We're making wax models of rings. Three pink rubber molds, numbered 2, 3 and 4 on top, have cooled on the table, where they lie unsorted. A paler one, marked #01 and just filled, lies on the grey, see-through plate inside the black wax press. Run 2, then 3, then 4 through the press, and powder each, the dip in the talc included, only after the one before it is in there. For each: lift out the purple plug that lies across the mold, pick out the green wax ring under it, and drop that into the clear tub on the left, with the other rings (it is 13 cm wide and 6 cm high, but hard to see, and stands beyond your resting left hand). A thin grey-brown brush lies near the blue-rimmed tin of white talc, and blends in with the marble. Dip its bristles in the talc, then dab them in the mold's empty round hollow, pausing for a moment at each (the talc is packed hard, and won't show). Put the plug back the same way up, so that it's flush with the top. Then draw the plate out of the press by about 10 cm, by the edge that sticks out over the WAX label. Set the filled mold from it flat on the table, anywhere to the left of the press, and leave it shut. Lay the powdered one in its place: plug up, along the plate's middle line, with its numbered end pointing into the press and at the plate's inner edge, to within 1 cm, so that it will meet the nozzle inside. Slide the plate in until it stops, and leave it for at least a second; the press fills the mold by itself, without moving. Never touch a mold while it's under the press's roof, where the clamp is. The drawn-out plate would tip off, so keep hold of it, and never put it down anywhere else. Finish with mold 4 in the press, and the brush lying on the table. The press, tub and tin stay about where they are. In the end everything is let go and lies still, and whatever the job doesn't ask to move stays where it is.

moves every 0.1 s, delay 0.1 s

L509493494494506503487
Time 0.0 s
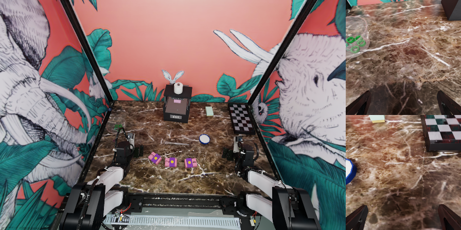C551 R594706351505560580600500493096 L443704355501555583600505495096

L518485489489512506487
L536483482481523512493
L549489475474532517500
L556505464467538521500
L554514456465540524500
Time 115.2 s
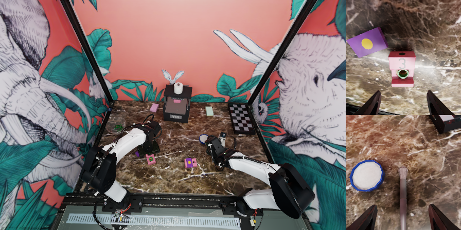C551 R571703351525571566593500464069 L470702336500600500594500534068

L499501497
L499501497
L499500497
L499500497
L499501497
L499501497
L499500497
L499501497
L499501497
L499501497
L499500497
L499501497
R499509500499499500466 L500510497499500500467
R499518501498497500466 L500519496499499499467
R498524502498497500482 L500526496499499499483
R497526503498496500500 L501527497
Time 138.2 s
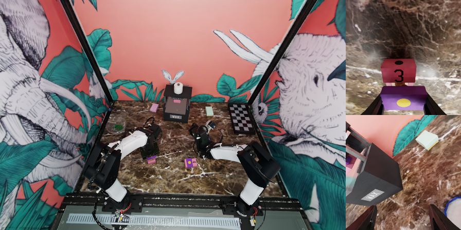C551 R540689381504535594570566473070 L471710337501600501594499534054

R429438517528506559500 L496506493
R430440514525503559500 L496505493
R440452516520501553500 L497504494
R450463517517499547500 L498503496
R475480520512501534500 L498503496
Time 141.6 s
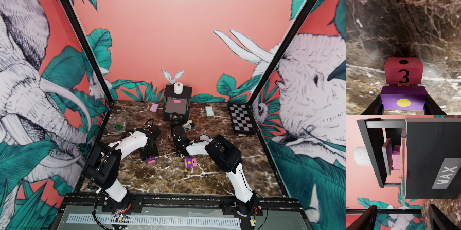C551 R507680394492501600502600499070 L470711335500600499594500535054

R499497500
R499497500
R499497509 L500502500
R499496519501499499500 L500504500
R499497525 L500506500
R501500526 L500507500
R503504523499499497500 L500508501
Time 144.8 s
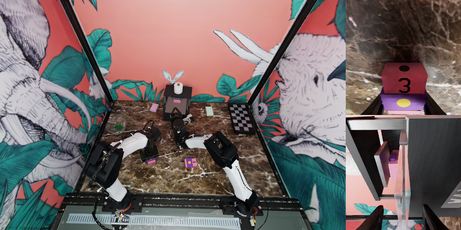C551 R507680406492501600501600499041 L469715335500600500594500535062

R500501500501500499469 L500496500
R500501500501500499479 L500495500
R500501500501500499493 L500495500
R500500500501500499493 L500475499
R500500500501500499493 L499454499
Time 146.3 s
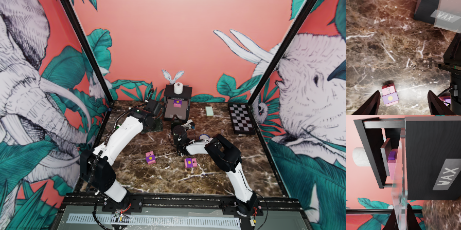C551 R506680394491501600501600499008 L477670365506590544599491507070

R499480472503503502493 L550448568534512504500
R499480473503502502493 L553450568535510503500
R500481476503502502493 L550460559531507502500
R500481479503502502493 L548467552527505500500
R500481483503502502493 L538474538520502498500
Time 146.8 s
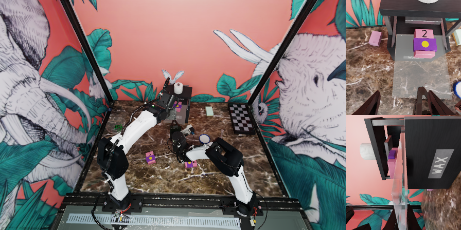C551 R505680385492501600501600499008 L496663387509572569599498489070

R500481485503502502493 L530479527514500496500
R501482489503501502493 L518477515511500496500
R501482493503501502493 L511473509509500496500
R500491496502501500493 L503480503505500498500
R499500497500501499493 L498490500502500500500
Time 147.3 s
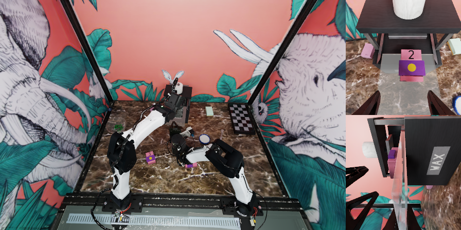C551 R505680381492501600501600499008 L504665394509566574599500488070

R499499497 L498490499
R499499497 L499490499
R499499497 L500490499
R499499497 L501489499
R499499497 L501488499
R499499497 L501488499
R499499497 L501488499
R499499498 L501488499
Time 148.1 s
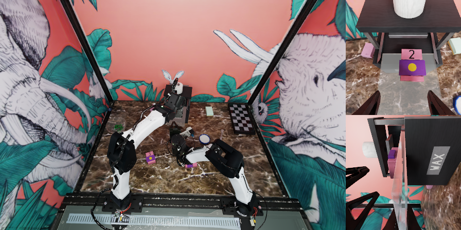C551 R504680381492501600501600499008 L504665394509567574599500488070

L501488499
L500488500
L500488500
L500488500
L500488500
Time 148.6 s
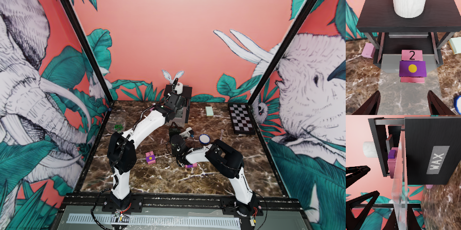C551 R504680381492501600501600499008 L504665394509567574599501487070

R500499500 L508494503503502497500
R500500500 L517499506504504497500
L519505509504504496500
L520513510503504496500
L517522510501503497500
L514527509500503498500
L513525508
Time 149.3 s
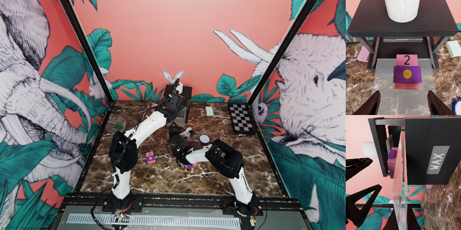C551 R504680381492501600501600499008 L507667396511564576599500486070

L512521507
L510514506
L509509504500502498500
L504509503499501499500
L499511503498499501500
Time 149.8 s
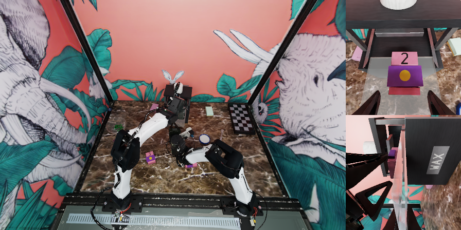C551 R504680381493501600501600499008 L508673398511564576599500485070

L499510503
L501510502
L502508501
L502506501
L501506502
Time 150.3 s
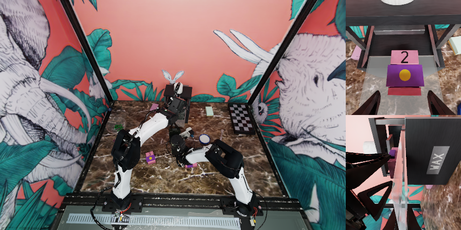C551 R504680381493501600501600500008 L508674398511565575599500485070

L501506502
L501505501
L501504501
L501503501
L501503501
L501503501
L501503501
L501503501
L501503501
L501503501
L501502501
hold
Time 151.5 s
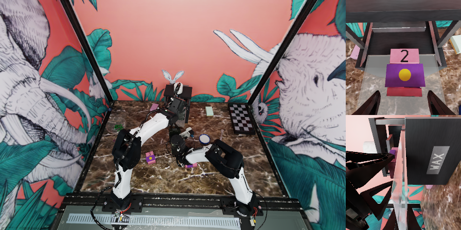C551 R504680381493501600501600500008 L508676398510566575599501485070

hold
L500498501
L500498501
L500498501
L501498501
L501498501
L501498500
L501498501
L501499500500500499460
R500499500 L500500500500500500460
L500500500500500500460
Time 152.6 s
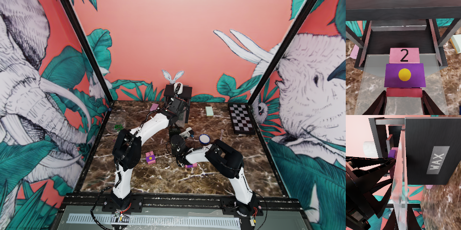C551 R504680381493501600501600500008 L508676398510566574599501485048

L500500500500500500460
L500470496505500498460
L499441493511500496460
L495430490512500495490
L492422487513500494490
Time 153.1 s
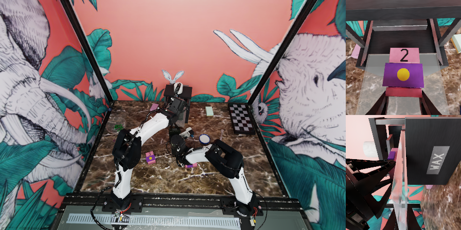C551 R504680381493501600501600500008 L508674397509566575599502486046

L482434492512500494490
L473454497510501494490
L461477502507501496490
L450493507505501498490
L449496511505501498490
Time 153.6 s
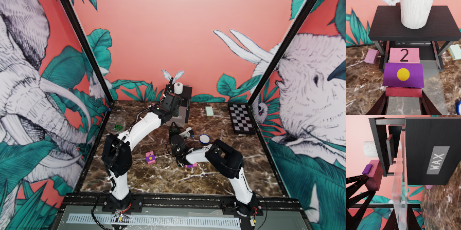C551 R504680381493501600502600500008 L498664396510561578599499488046

L453491513507502497490
L459498518507503497490
L462509522506504497490
L465513525506504497490
L467516527506504498490
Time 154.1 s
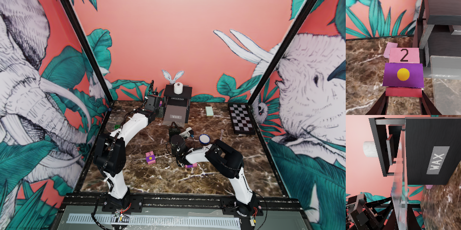C551 R504680381493501600502600500008 L475674402505565576600500493046

L470520530506504498490
L472524531506503499490
L473519535507503499490
L474512539509503498490
L473511540509503498490
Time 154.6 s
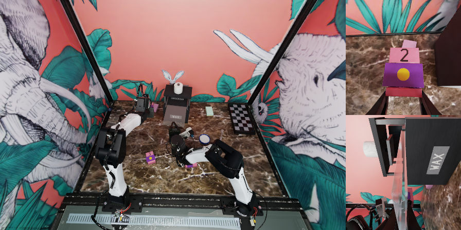C551 R504680381493501600502600500008 L459689412503566575600500496046

L472508542510503498490
L476507539511503499490
L479510535510503499490
L488515524508503499490
L494520515506504499490
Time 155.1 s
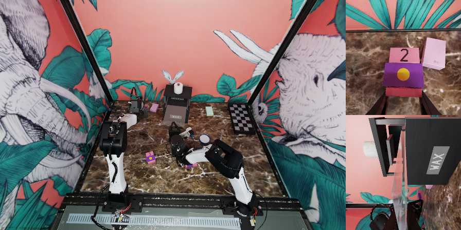C551 R504680381493501600502600500008 L446704423501566575600500499046

L500515511507504499490
L503512508507504499490
L503510507506503499490
L502509506506503499490
L502502506506503500490
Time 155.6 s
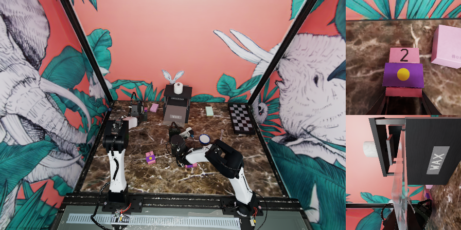C551 R504680381493501600502600500008 L445714425502565576600500498046

L502501503504503500490
L501505498500502500490
L500510493496501500490
L500510493496501500490
L500509494496501500490
L500509494496501500490
L500509494496501500490
L501510494496501500490
L501509494496501500490
L501509494496501500490
L500509494496501500490
L500509494496501500490
L500510493496501500490
L500509494496501500490
L501509493496501500490
L501509494496501500490
L501506496497501500524
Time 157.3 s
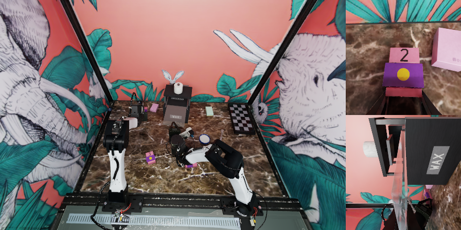C551 R504680381493501600501600500008 L445714425502564577600500498046

L501503498498500500524
L501481490498500500522
L501457484
L503445466497498497500
L506436451495495494500
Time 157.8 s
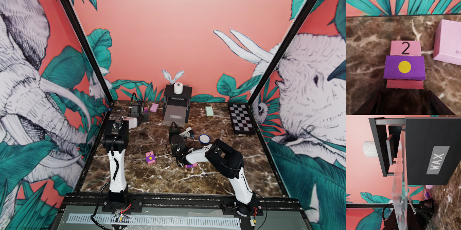C551 R504680381493501600501600500008 L445714422501568573600501498069

L506452431491491491500
L507476417485488490500
L507498405481486492500
L505505403481484495500
L505502404485483499500
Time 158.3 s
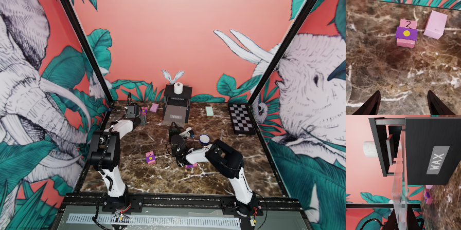C551 R504680381493501600501600499008 L446700395498577564599494511069

L504497406490482502500
L506495409495482506500
L506495410498481508500
L509496414503482510500
L510495417508482511500
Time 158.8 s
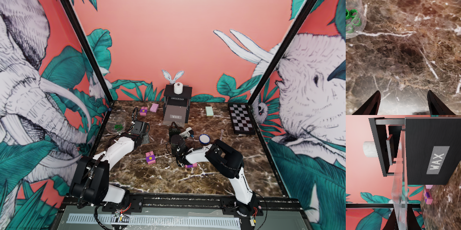C551 R504680381493501600501600499008 L452699359484583554597501526069

L513493422514484511500
L514490427518485510500
L510495438520488509500
L505501448521490508500
L494512468516491506500
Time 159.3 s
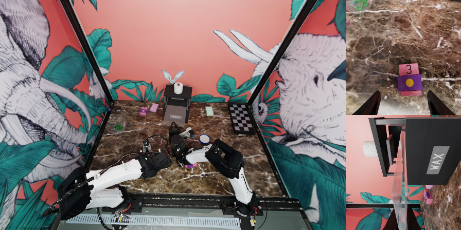C551 R504680381493501600501600499008 L470698328476570568596506528069

L488517485512492503500
L483509497508492500500
L488502500506495500500
L495499501503497499500
L499501501500498498500
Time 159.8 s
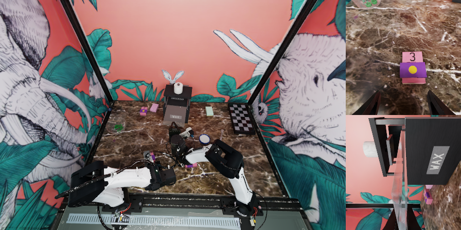C551 R504680381493501600501600499008 L469703324471564572594503535069

L498501500
L497500499
L495500499
L494500498
L494500498
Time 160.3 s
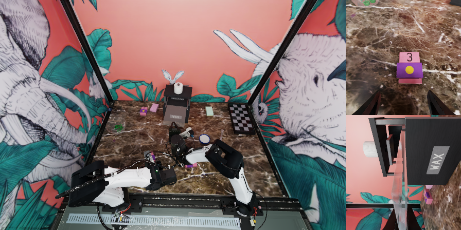C551 R504680381493501600501600499008 L470703324473564572594501535069

L494500498
L494500498
L494500498
L494500498
L494500498
L494500498
L494500498
L496500498
L497500498
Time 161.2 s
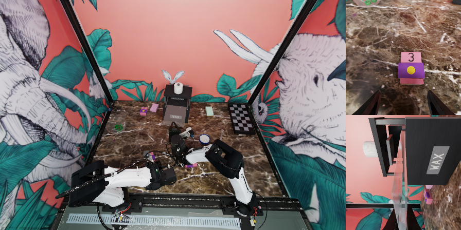C551 R504680381493501600501600499008 L469703324472564571593502535069

L498499499
L498499499
L498499499
L498499499
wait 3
L503508504501501498500
L506516509501503496500
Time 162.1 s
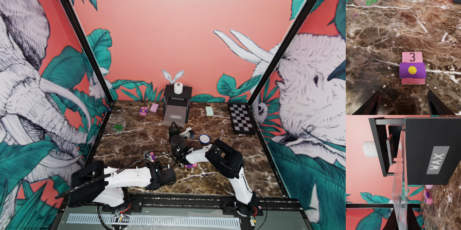C551 R504680381493501600501600499008 L469703324472564571593502535069

L508522511501503496500
L510523512501503496500
L513521512501503497500
L511521511501502498500
L509519509
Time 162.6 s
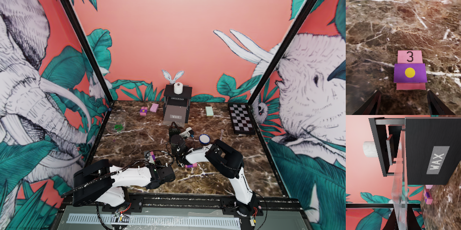C551 R504680381493501600501600499008 L470711328474565571594500535069

L507517507
L505512505
L503507503
L502504502500501500500
L500503501
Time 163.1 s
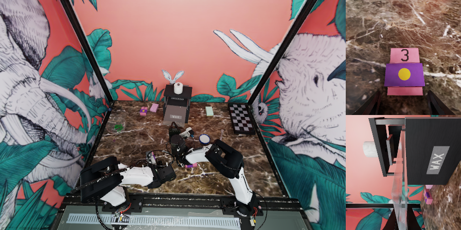C551 R504680381493501600501600499008 L471714329475565572594499534069

L500502500
L500502500
L500502500
L500502500
L500502500
L500502500
L500502500
L500502500
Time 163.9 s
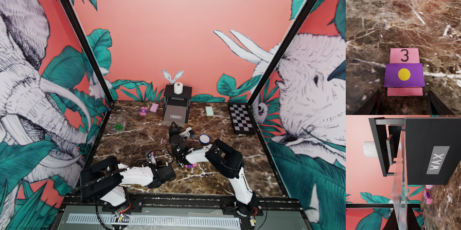C551 R504680381493501600501600499008 L471714329475565572594499534069

L500502500
L500502500
hold
hold
hold
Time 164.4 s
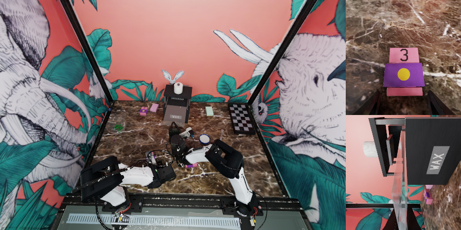C551 R504680381493501600501600499008 L471714329475565572594499533069

hold
L500500500500500501460
L500499500500500500460
L500499500500500500460
L500499500500500500460
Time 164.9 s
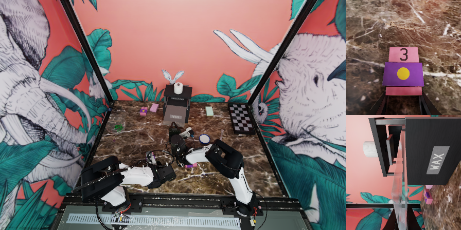C551 R504680381493501600501600499008 L471715329475565572594499533046

L500481502504500501460
L500463504508500503460
L499445509508501503490
L500431515509502503490
L499429525508505500490
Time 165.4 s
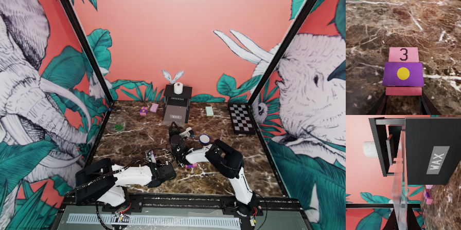C551 R504680381493501600501600499008 L472707330476564573595499532046

L497433533505507500490
L493436539504510501490
L497437542504513501490
L500436544504516500490
L504433546506517499490
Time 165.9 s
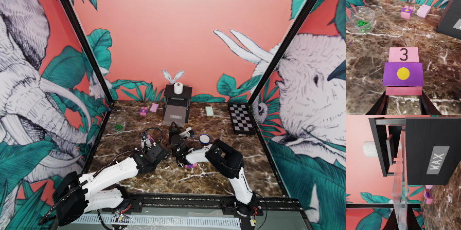C551 R504680381493501600501600499008 L467685343479561576596497529046

L510434549506518498490
L514436552506518498490
L522442555506518498490
L528448557506518499490
L538455556507518498490
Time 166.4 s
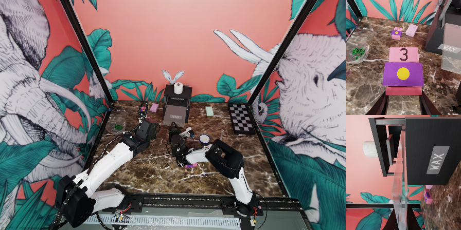C551 R504680381493501600501600499008 L467667362490562578599498515046

L543459556508517497490
L552465553508516496490
L556470550509515495490
L559473548509513495490
L559474547509513494490
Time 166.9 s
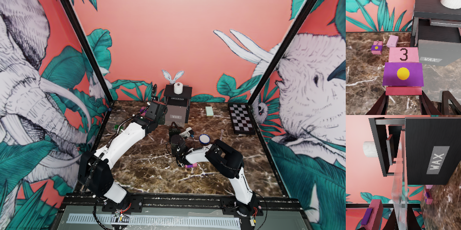C551 R504680381493501600501600499008 L482662382502563577600499497046

L557477543508511495490
L552480538507509495490
L545481531508505494490
L540482525509502494490
L533483517509501494490
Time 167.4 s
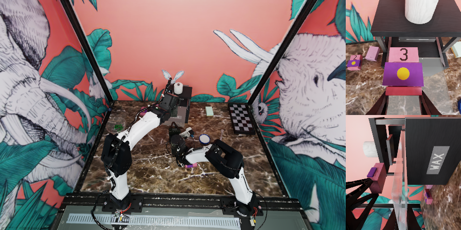C551 R504680381493501600501600499008 L501665396511563577599499486046

L528482514509500494490
L519478512509499493490
L513474511509498493490
L504477505506498495490
L498483500503498497490
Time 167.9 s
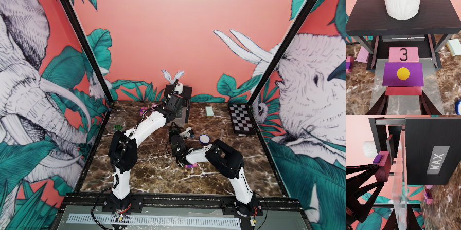C551 R504680381493501600501600499008 L506668397512564576599500484046

L499484500503499497490
L501482501504499497490
L503480502505499496490
L503479503506499495490
L504478503506499495490
